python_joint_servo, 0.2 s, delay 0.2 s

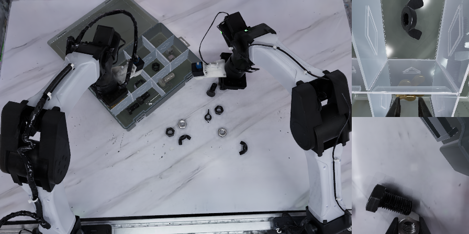R joints 21 133 104 -56 -11 -68, 418 -114 16, 0 20 -98, 100 -2 0, 23. L joints -15 117 86 -56 0 36, 378 205 47, 4 -1 -100, -77 -63 -3, 24. Camera 12 40 901, 33 -1 -94, -4 -100 0
right.servo_j([0.366, 2.317, 1.810, -0.984, -0.186, -1.191])
right.gripper.move(0.023)
left.servo_j([-0.265, 2.043, 1.494, -0.982, 0.001, 0.627])
left.gripper.move(0.024)

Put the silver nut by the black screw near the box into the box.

right.servo_j([0.364, 2.265, 1.872, -1.084, -0.189, -1.174])
right.gripper.move(0.008)
left.servo_j([-0.448, 1.868, 1.546, -1.136, 0.063, 0.615])
left.gripper.move(0.050)
